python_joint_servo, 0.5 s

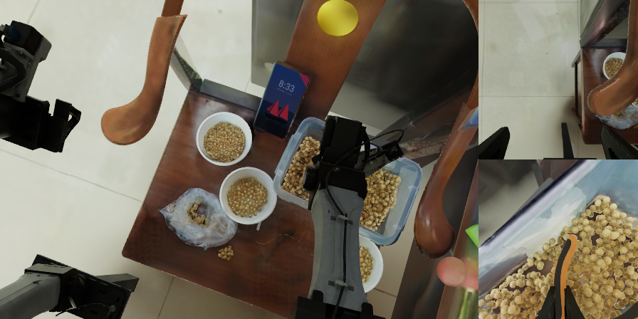R joints 6 104 69 -34 20 49, 404 -223 62, 36 -30 -88, -71 -70 -5, 10. L joints 14 77 98 -83 6 12, 276 260 307, 49 0 -87, 0 -100 0, 92. Camera 165 -81 871, 23 8 -97, 34 -94 0
right.servo_j([0.112, 1.817, 1.202, -0.601, 0.342, 0.855])
right.gripper.move(0.010)
left.servo_j([0.237, 1.336, 1.712, -1.448, 0.108, 0.210])
left.gripper.move(0.092)

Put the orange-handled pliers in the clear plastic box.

right.servo_j([0.103, 1.846, 1.165, -0.592, 0.374, 0.863])
right.gripper.move(0.002)
